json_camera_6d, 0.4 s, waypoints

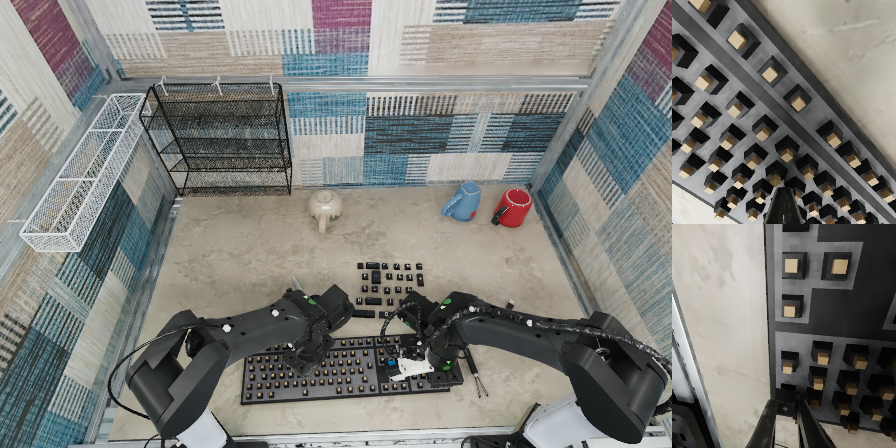R 215 339 835, 3 75 66, -6 -66 75, 15. L -55 316 865, 1 65 76, 66 -57 48, 0. Camera 899, -2 -63 -78
{"right": {"position": [0.215, 0.339, 0.835], "rotation": [-0.998, 0.060, -0.024, -0.058, -0.657, 0.752], "gripper": 0.015}, "left": {"position": [-0.055, 0.316, 0.865], "rotation": [-0.751, -0.500, 0.432, 0.660, -0.575, 0.483], "gripper": 0.000}}

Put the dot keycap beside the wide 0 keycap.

{"right": {"position": [0.215, 0.322, 0.816], "rotation": [-0.998, 0.061, -0.023, -0.057, -0.655, 0.754], "gripper": 0.000}, "left": {"position": [-0.051, 0.323, 0.879], "rotation": [-0.748, -0.504, 0.432, 0.663, -0.586, 0.465], "gripper": 0.000}}
